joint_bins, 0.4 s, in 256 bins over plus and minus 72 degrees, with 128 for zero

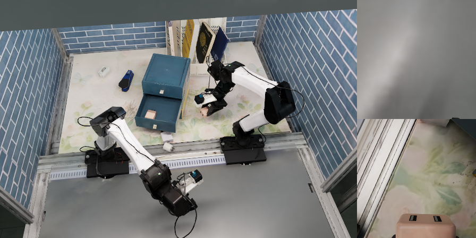R joints 29 61 47 -68 -27 -82, 116 -153 137, -12 47 -88, 92 37 7, 41. L joints -143 110 85 -46 -30 -77, -290 -19 122, 8 -57 -81, -88 -42 21, 60. Camera -696 67 1150, 61 -7 -79, -11 -99 0

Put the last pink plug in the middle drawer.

189 147 157 128 161 189 78 128 128 128 128 128 128 162
